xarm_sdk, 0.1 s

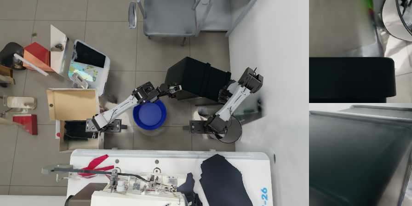R -297 178 488, -30 89 -33, 95 26 -16, 73. L -231 536 426, 6 27 -96, 97 -22 0, 0. Camera 18 -6 1705, -16 0 -99, -2 100 0
right.set_servo_cartesian([-296.8, 178.4, 488.2, -153.9, -68.2, 80.9])
right.set_gripper_position(677)
left.set_servo_cartesian([-231.0, 535.8, 426.1, 179.9, -16.2, 77.1])
left.set_gripper_position(0)

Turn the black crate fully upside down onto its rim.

right.set_servo_cartesian([-297.7, 176.2, 481.8, -154.6, -67.6, 82.0])
right.set_gripper_position(685)
left.set_servo_cartesian([-229.2, 531.2, 421.5, 179.3, -13.9, 77.9])
